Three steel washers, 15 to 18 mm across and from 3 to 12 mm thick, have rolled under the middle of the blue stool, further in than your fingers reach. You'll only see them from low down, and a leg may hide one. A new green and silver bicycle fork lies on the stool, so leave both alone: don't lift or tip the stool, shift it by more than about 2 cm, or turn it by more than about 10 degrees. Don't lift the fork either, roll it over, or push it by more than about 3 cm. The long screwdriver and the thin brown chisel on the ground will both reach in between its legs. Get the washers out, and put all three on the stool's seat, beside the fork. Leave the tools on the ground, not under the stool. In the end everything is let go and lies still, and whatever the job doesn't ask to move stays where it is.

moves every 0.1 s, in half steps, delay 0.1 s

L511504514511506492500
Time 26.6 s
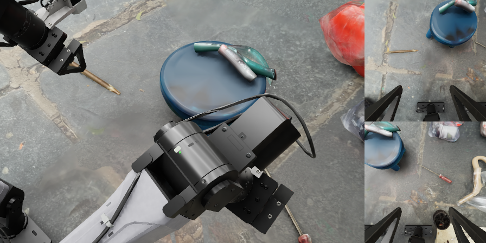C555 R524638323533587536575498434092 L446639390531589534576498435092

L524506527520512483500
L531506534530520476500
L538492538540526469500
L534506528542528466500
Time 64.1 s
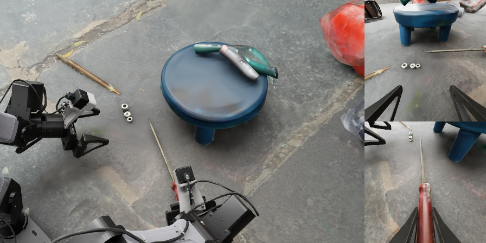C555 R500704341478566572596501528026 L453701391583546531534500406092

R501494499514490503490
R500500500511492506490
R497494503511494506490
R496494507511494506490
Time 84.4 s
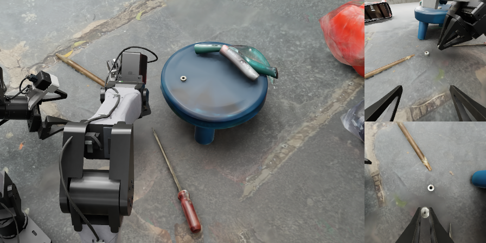C555 R461695402476583551593505537015 L431699402583546531535501406092

R506332511528500500490
R506358511524500501490
R510320513528500500490
R507334513530498501490
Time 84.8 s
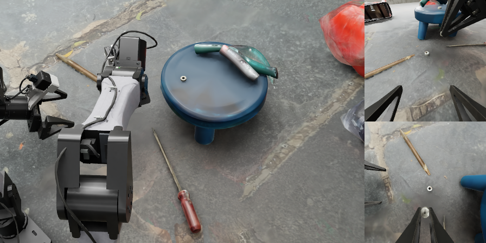C555 R462687402476583551593505536015 L431699402583546531535501406092

R504352513530498501490
R517344508533496501490
R531332508534492503490
R527336513535494501490
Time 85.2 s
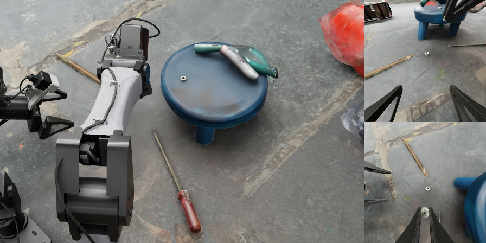C555 R465679402476582552593504537015 L431699402583546531535501406092

R513356510534494500490
R523390503528492500490
R545400503527492501490
R557398509530492501490
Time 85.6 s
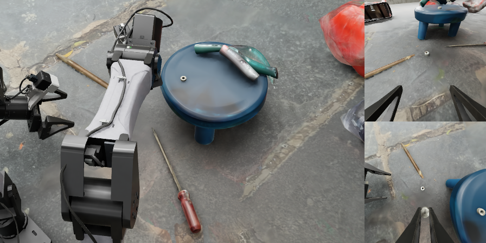C555 R470674402475581554592503538015 L431699402583546531535501406092

R574406509528496500490
R569420507524494499490
R566434504521492499490
R572440504521492499490
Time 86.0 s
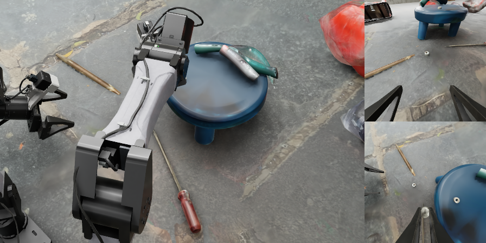C555 R484670402476579557593502536015 L431699402583546531535501406092

R576442503521492499490
R575438504521492499490
R571446514524494496490
R564460521524494493490
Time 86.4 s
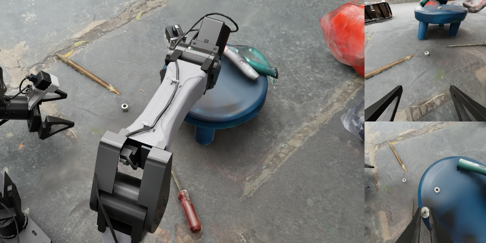C555 R497672400476579557594502535015 L431699402583546531535501406092

R547464524523494494490
R524474527521494496490
R507472527521496496490
R499470527523496494490
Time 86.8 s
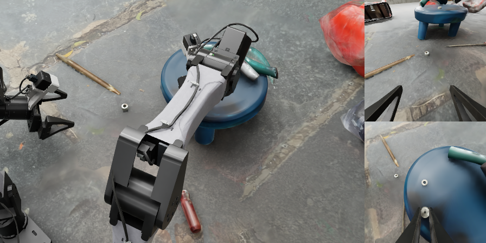C555 R505678400476580556594503535015 L431699402583546531535501406092

R497476525521496496490
R497474523518496496490
R497468525520498494490
R497472523518498496490
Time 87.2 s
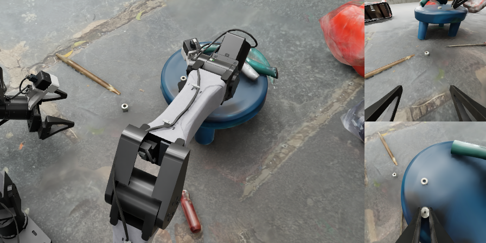C555 R505681400476579556593503535015 L431699402583546531535501406092

R497476517514498497490
R497482511510498496490
R496488507507500499490
R496490507506500497490
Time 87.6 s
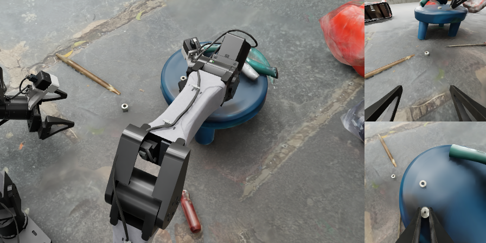C555 R505681401476578558593502536015 L431699402583546531535501406092

R496490504
R494490503
R494490503
R496490501
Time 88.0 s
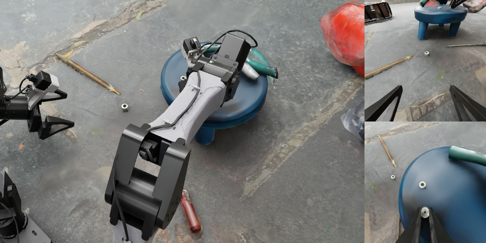C555 R505681402476577559593501536015 L431699402583546531535501406092

R496490501
R496490501
R496490501
R494490500
R494490500
R494490500503500497520
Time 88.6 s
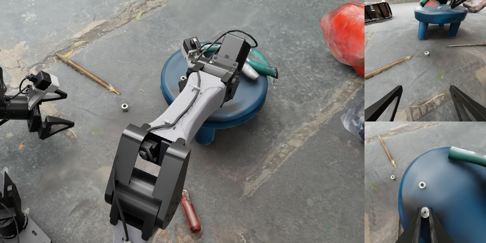C555 R505681402476577559593501536015 L431699402583546531535501406092

R496488499501500499520
R484446490500500500519
R473404479497500503500
R456372493504504499500
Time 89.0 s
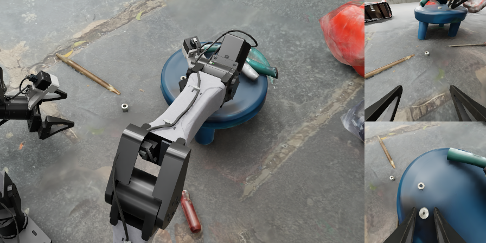C555 R504681401476579557593503536036 L431699402583546531535501406092

R448342518518506493500
R463358525525508492500
R455374531528508492500
R449394534528510494500
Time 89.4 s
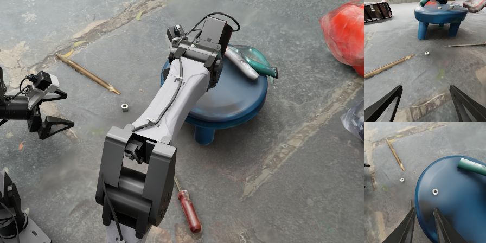C555 R495673402476580555593502537036 L431699402583546531535501406092

R439406541531510494500
R425412544531506497500
R424414542531506497500
R429408542530508499500
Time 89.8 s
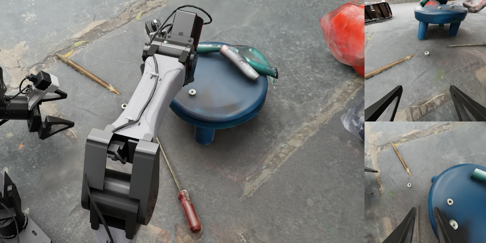C555 R482673405477580555593501537036 L431699402583546531535501406092

R432414545530510499500
R432418548528508500500
R432424551528508500500
R438444554530508501500
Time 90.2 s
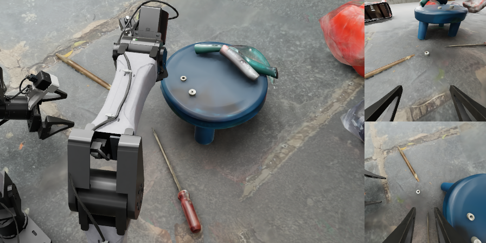C555 R468673408477580556593500537036 L431699402583546531535501406092

R443460562531506503500
R462466558530506504500
R482492555528506503500
R494518551528506503500
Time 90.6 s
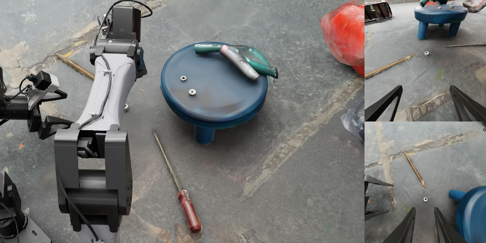C555 R460674411477577559593499538036 L431699402583546531535501406092

R500520548528506503500
R500522548527504501500
R500514551528504503500
R501518549528502503500
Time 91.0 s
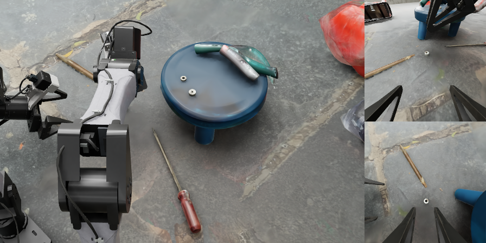C555 R459688412477577559593499536036 L431699402583546531535501406092

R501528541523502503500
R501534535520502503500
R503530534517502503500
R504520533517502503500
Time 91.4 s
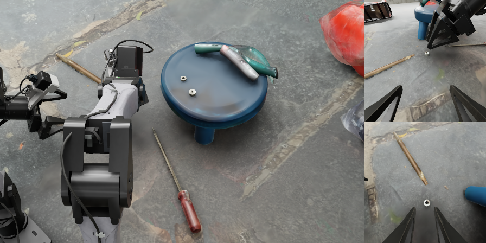C555 R459702410478579557593500536036 L431699402583546531535501406092

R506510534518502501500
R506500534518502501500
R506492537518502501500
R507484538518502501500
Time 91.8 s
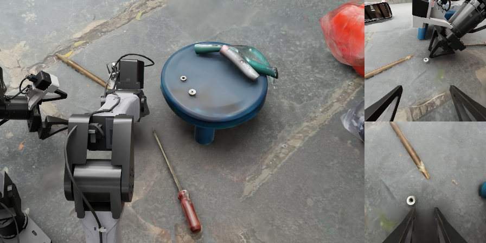C555 R459710409478580555593501536036 L431699402583546531535501406092

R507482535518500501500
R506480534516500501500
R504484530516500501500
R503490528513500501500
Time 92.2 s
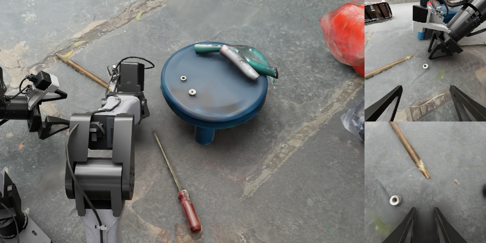C555 R459711410478580556593501536036 L431699402583546531535501406092

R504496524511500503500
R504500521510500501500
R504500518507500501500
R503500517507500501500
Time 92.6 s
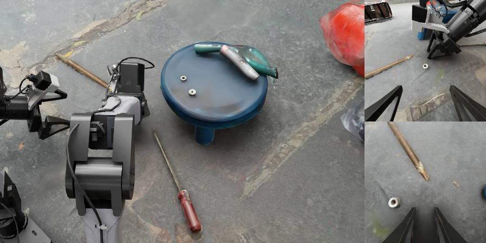C555 R459711410478579558593500536036 L431699402583546531535501406092

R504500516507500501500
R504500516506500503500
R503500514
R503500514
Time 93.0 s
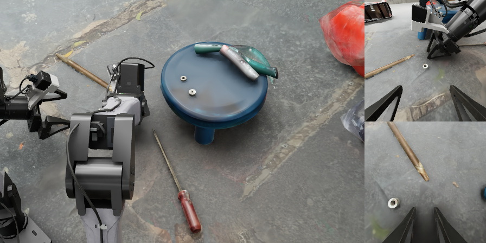C555 R459711411478578558593500536036 L431699402583546531535501406092

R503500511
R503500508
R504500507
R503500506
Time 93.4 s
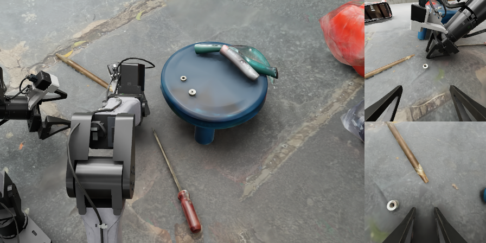C555 R459711412477577559593500537036 L431699402583546531535501406092

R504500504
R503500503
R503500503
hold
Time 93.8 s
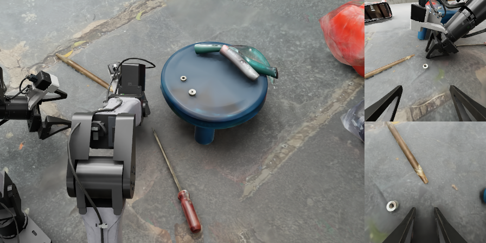C555 R459711412477577560593500537036 L431699402583546531535501406092

hold
R499470499 L482496510499502499500
R494442497496502499500 L462490521
R493424493 L455488525496502496500
R465422493504504499500 L450486527496502496500
R439416499516506499500 L452486525496504496500
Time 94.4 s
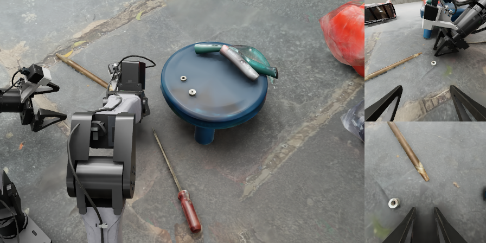C555 R459711411477580556593502536036 L424698408582547533536503407092

R436416501518506499500 L463488517496504496500
R428424501521504501500 L482490501494504494500
R439430510523504503500 L501494484490504493500
R452432514523506503500 L508496483490502493500
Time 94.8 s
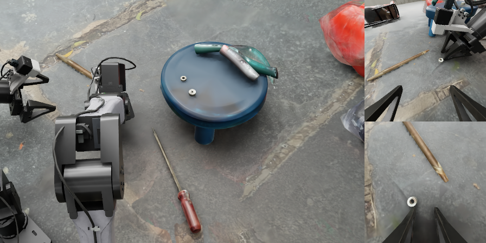C555 R449711407477581554593501538036 L417697412582547533535506406092

R469446514520504503500 L507496487492500494500
R480458511517504503500 L504496490493500493500
R490466510514504503500 L504496490493500493500
R493474507511502503500 L506496492494500494500
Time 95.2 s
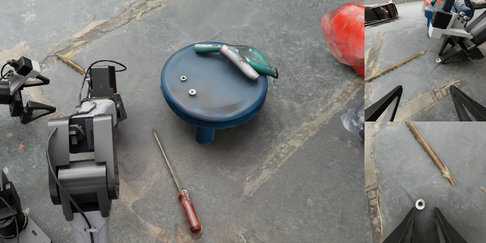C555 R445711408477579557593500537036 L418697411582547532534504406092

R493480504507502501500 L504494496496500496500
R494482503507502501500 L501496499
R494488500 L500496500
R494494500 L501496501
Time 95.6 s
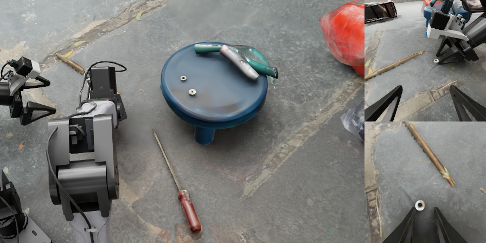C555 R445711408477578559593500537036 L418697410583547530534501406092

R494500497503502500500
R496502496
R497502494
R496502496
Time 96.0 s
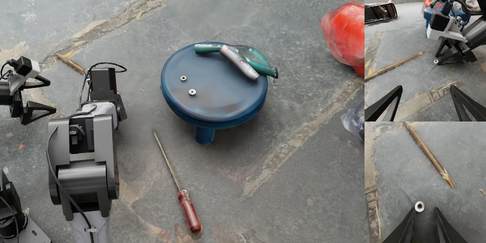C555 R445711409477577560593499537036 L418696410583546530534501406092

R496502493
R497502494
R497502494
R496502493
R496502493
R496502493
R496502493
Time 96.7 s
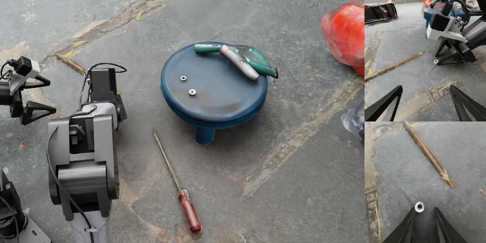C555 R445711409476576560593500537036 L418696410583546530534501406092

R493468493500500500506
R490434493501500501506
R486434497501502501505
R479430504
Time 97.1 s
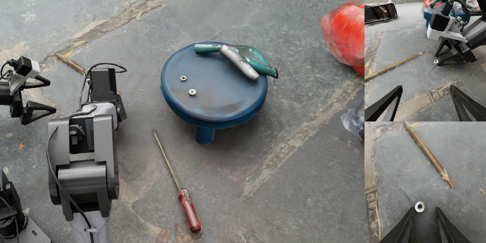C555 R445711408476577560593500537042 L418696410583546530534501406092

R480446511
R483458514506502500500
R486466517507502501500
R487468518507502501500
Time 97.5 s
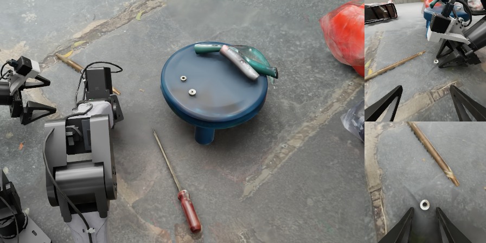C555 R443711407477579557593500537044 L418696410583546530534501406092

R487472521507502501500
R487478524508500503500
R489480525508500503500
R492486520507500501500
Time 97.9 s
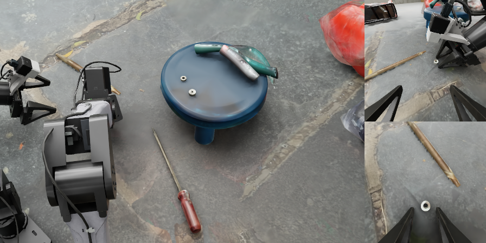C555 R443711408477578558593500536044 L418696410583546531534501406092

R493490516
R494496511
R494496511
R494496508
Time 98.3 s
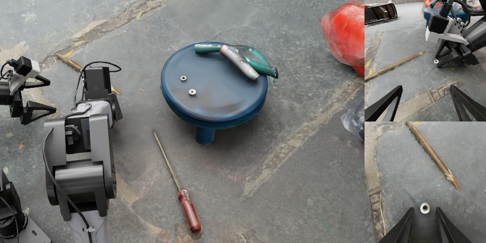C555 R442711409477577559593500536044 L418696411583546531534501406092

R496496507
R494496506
R494496506
R494496506
R494496506
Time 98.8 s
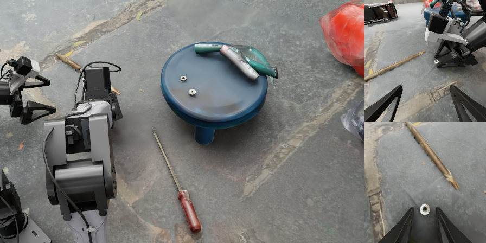C555 R442711409477577559593500536044 L418696411583546531534501406092

R496496504
R497496503
R497496503
R497496503
R497496503500500500460
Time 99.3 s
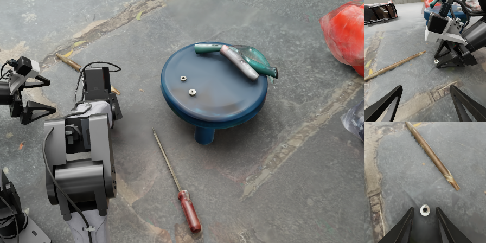C555 R442711409477577560593500536044 L418696411583546531534501406092

R497496503500500500460
R499498501497500500479
R501496501497500500486
R503496500497500500486
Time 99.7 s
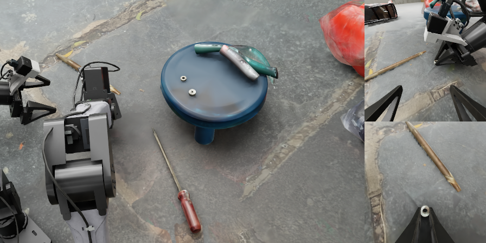C555 R441711410477577560593500537016 L418696411583546531534501406092

R503496497497500500486
R504450499501502501490
R504402499503502503490
R506362492
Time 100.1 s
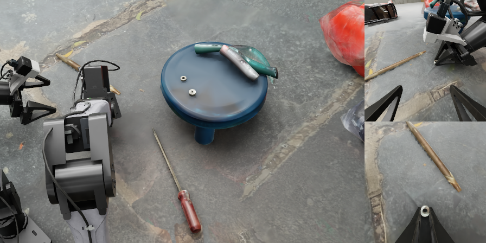C555 R441711409477578558593500537016 L418696411583546531534501406092

R506322489506502503490
R504330501514502503490
R506314506517500503490
R507318496514500503490
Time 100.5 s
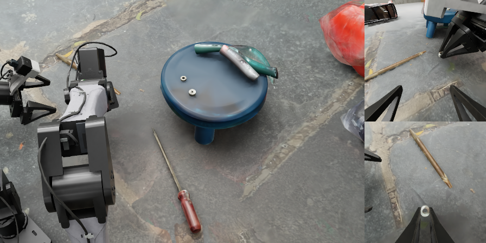C555 R442695408477580555593502536016 L418696411583546531534501406092

R507356493513500501490
R514340494517498503490
R523328494521496504490
R518346501521496504490
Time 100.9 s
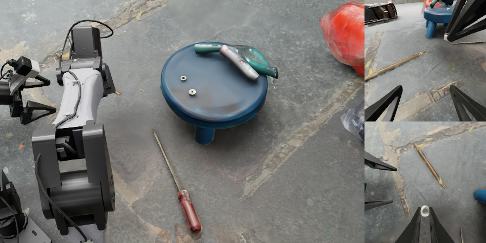C555 R442682407477581553593502536016 L418696411583546531534501406092

R541350501527494504490
R562362500528492503490
R582382500527492501490
R592392501527492501490
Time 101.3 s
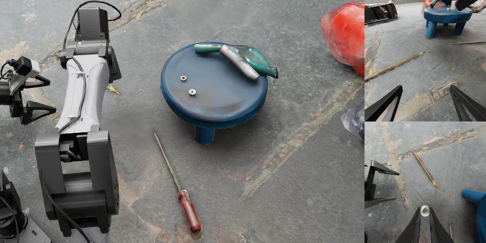C555 R451672408477580556593502536016 L418696411583546531534501406092

R588402497528490500490
R581418496525488500490
R576428497523488500490
R575438499520488500490
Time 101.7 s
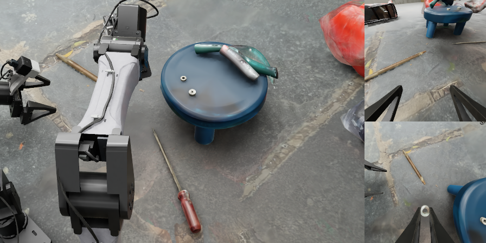C555 R466671407477580556594502535016 L418696411583546531534501406092

R549438501520488500490
R554444503520488500490
R559454500517488500490
R574460500516490501490
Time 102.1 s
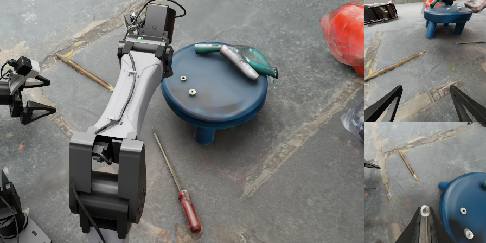C555 R475669406477579557593502536016 L418696411583546531534501406092

R561464504514492500490
R559470503513490499490
R559468500513490499490
R572466499514490500490
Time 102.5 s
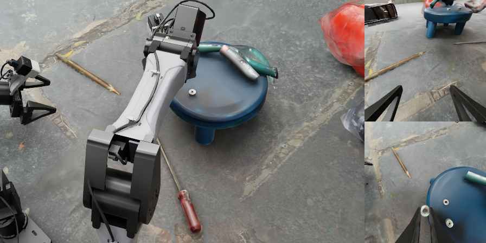C555 R488669406476579557593502536016 L418696411583546531534501406092

R588464497514492500490
R593466497514492500490
R585468497513490499490
R575478504514490497490
